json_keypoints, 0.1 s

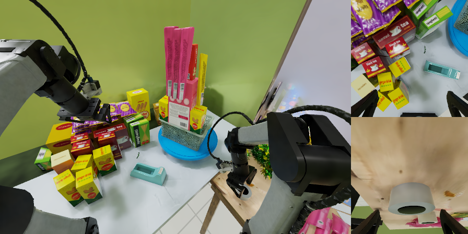R 208 -298 30, -28 -28 -92, 65 -76 3, 82. L 278 273 309, 44 -1 -90, 0 -100 1, 93. Camera -74 -10 569, 83 1 -56, 2 -100 2
{"right": {"points": [242.7, -264.6, 140.1, 175.3, -259.6, 28.6, 241.6, -336.8, 31.6]}, "left": {"points": [225.4, 274.3, 416.4, 278.4, 216.1, 309.5, 278.6, 329.3, 307.9]}}

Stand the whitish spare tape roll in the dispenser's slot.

{"right": {"points": [241.0, -263.4, 140.8, 171.7, -255.4, 30.6, 238.0, -332.8, 30.5]}, "left": {"points": [225.4, 274.3, 416.4, 278.4, 216.1, 309.6, 278.5, 329.3, 308.0]}}
